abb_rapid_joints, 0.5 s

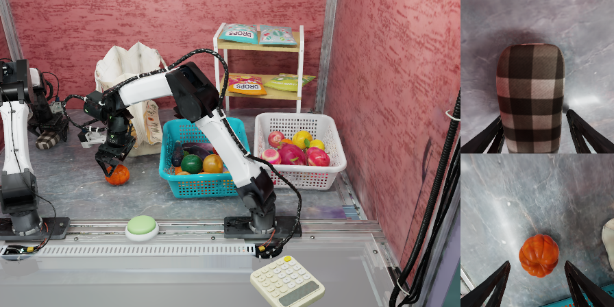R joints 62 127 105 -56 -1 -13, 226 122 64, 11 20 -97, 96 -26 5, 83. L joints 15 137 111 -53 6 24, 493 407 14, 20 -6 -98, -18 -98 2, 84. Camera -861 -207 761, 86 -1 -52, -1 -100 0
T_ROB_R: MoveAbsJ [61.7,126.6,105.3,-55.7,-0.7,-13.2], vmax, fine, tool0;
T_ROB_R: g_MoveTo 83.1;
T_ROB_L: MoveAbsJ [14.6,136.7,110.8,-53.2,5.8,23.9], vmax, fine, tool0;
T_ROB_L: g_MoveTo 84.1;

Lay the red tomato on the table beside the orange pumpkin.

T_ROB_R: MoveAbsJ [54.9,119.8,113.7,-75.5,-2.3,-27.1], vmax, fine, tool0;
T_ROB_R: g_MoveTo 83.8;
T_ROB_L: MoveAbsJ [15.2,131.3,119.7,-66.6,5.6,24.1], vmax, fine, tool0;
T_ROB_L: g_MoveTo 84.5;
